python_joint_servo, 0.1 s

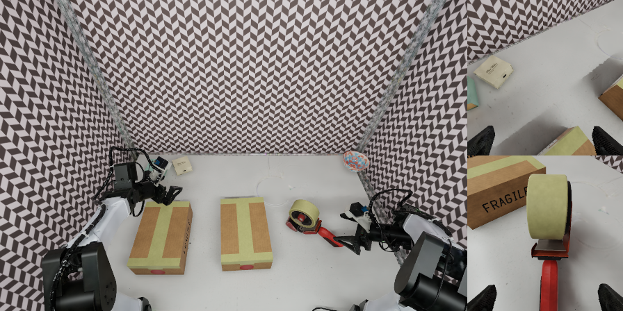R joints -34 91 55 -62 -57 -98, 277 -317 129, 41 73 -55, 87 -50 -2, 93. L joints 10 86 60 -18 35 30, 412 283 185, 68 -46 -57, -57 -82 -1, 93. Camera -91 28 856, 70 3 -72, 2 -100 -1
right.servo_j([-0.592, 1.583, 0.964, -1.073, -1.002, -1.705])
right.gripper.move(0.093)
left.servo_j([0.180, 1.495, 1.051, -0.314, 0.614, 0.525])
left.gripper.move(0.093)

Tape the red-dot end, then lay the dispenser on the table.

right.servo_j([-0.593, 1.588, 0.962, -1.077, -0.993, -1.716])
right.gripper.move(0.095)
left.gripper.move(0.095)
